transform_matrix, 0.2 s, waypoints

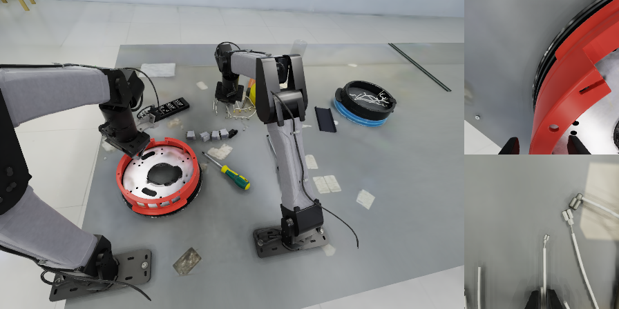R 549 -159 14, 35 -11 -93, -31 -95 0, 8. L 295 179 66, 8 11 -99, -63 -76 -14, 41. Camera -80 1 555, 55 -18 -81, -19 -98 9
right matrix: 0.884 -0.306 0.353 0.549 -0.284 -0.952 -0.112 -0.159 0.371 -0.001 -0.929 0.014; gripper: 0.008
left matrix: 0.772 -0.631 0.076 0.295 -0.636 -0.764 0.113 0.179 -0.013 -0.135 -0.991 0.066; gripper: 0.041

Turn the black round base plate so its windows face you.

right matrix: 0.888 -0.305 0.344 0.547 -0.286 -0.952 -0.108 -0.159 0.360 -0.002 -0.933 0.011
left matrix: 0.772 -0.631 0.077 0.295 -0.636 -0.763 0.114 0.179 -0.013 -0.136 -0.991 0.066
